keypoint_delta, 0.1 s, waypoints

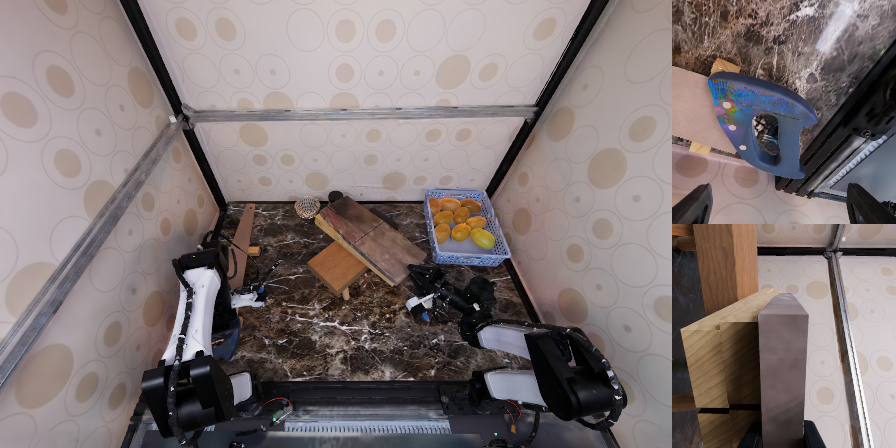R 217 712 422, -78 1 63, 0 -100 1, 19. L -302 726 279, -15 98 -14, 43 -6 -90, 80. Camera 891, -1 76 65, 100 1 0

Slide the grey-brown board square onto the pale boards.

R501503500500538500500459500 L500500501502499495498501503
